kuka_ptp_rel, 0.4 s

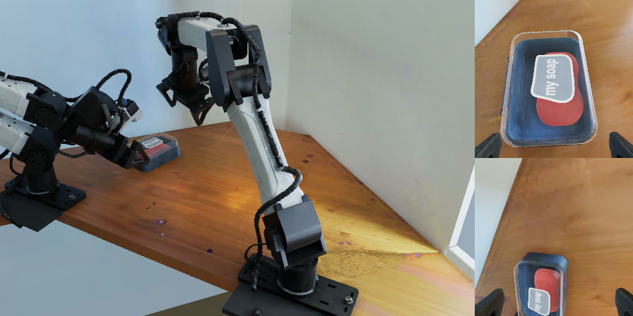R joints 55 134 131 -69 4 68, 309 117 123, 24 21 -95, -20 -95 -26, 94. L joints -55 37 8 -19 -29 -29, 183 197 44, 74 -18 -65, -25 -97 -1, 94. Camera -513 -475 571, 76 41 -50, 47 -88 -1

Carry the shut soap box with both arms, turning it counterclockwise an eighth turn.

R: GRIP(94.0)
L: PTP_REL {A1 -2.01, A2 -1.97, A3 11.98, A4 -14.43, A5 -1.38, A6 -2.17}
L: GRIP(94.0)
